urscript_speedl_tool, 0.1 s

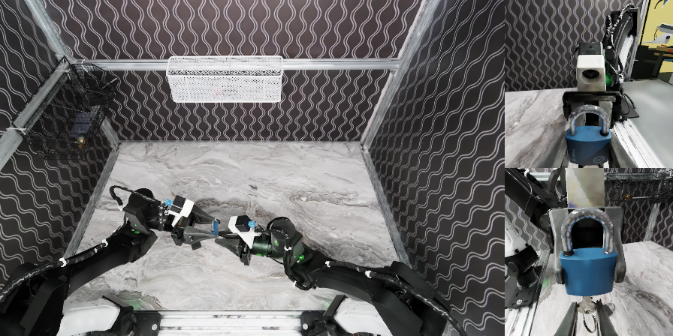R -88 680 304, -97 8 21, 22 5 98, 18. L -106 637 311, 98 0 -18, -18 -1 -98, 37. Camera 892, 0 78 63, 100 0 0

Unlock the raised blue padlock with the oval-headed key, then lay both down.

speedl(in_tool([-0.001, -0.005, 0.000, 0.00, 0.00, 0.00]), a=5) # right
rq_move(255) # right
speedl(in_tool([0.000, 0.000, 0.000, 0.00, 0.00, 0.00]), a=5) # left
rq_move(255) # left
